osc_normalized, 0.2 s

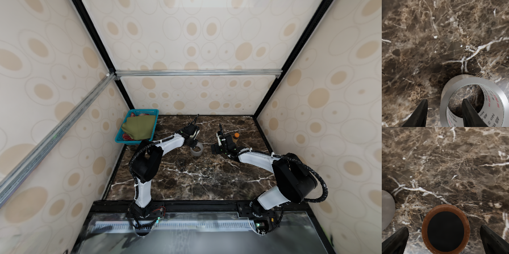R 372 -142 68, 65 14 -75, 21 -98 0, 92. L 402 40 67, 41 -28 -87, -55 -83 0, 43. Camera -59 62 798, 64 -1 -77, -1 -100 1

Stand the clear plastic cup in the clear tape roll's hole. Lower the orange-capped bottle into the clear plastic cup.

[-0.026, -0.068, 0.145, 0.004, -0.050, -0.012, -0.83, -0.159, 0.128, 0.124, -0.079, -0.105, -0.135, -0.13]
